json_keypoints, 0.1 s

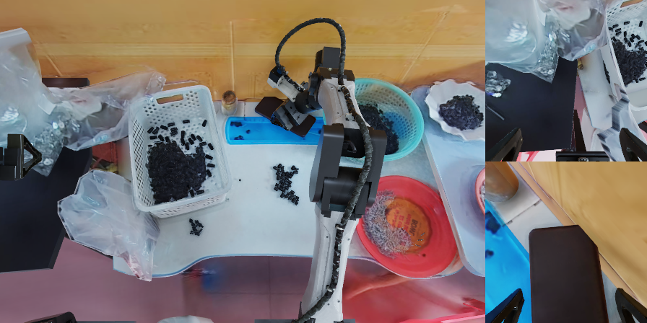R 563 -220 21, 36 44 -83, 77 -64 0, 93. L 273 272 297, 45 0 -89, -2 -100 -1, 93. Camera 40 -101 728, 46 0 -89, -1 -100 0
{"right": {"points": [520.0, -272.3, 120.5, 519.6, -184.1, 21.6, 606.4, -255.9, 21.3]}, "left": {"points": [218.7, 271.7, 403.9, 271.8, 215.3, 296.2, 273.8, 328.5, 297.5]}}

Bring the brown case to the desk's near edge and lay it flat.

{"right": {"points": [518.7, -274.2, 113.6, 516.1, -185.7, 14.8, 602.6, -258.6, 12.0]}, "left": {"points": [218.6, 271.7, 403.9, 271.7, 215.3, 296.2, 273.8, 328.5, 297.5]}}
